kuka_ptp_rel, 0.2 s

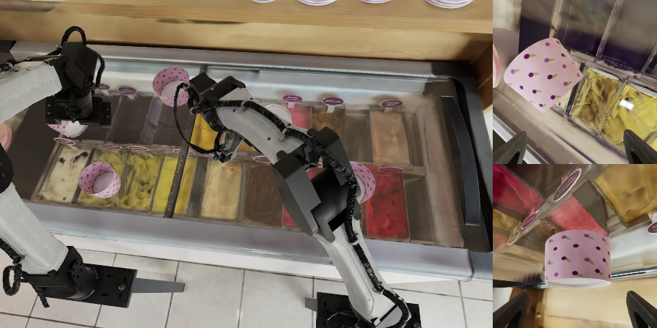R joints 44 139 119 -66 35 -97, 416 -44 92, 44 -37 -82, 65 76 0, 94. L joints 6 114 82 -51 -28 -8, 384 429 102, 6 49 -87, 29 -84 -45, 93. Camera 28 -88 730, 40 9 -91, 11 -99 -5

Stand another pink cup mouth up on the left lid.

R: GRIP(93.6)
L: PTP_REL {A1 3.06, A2 3.16, A3 6.50, A4 -5.51, A5 4.52, A6 -3.92}
L: GRIP(93.6)
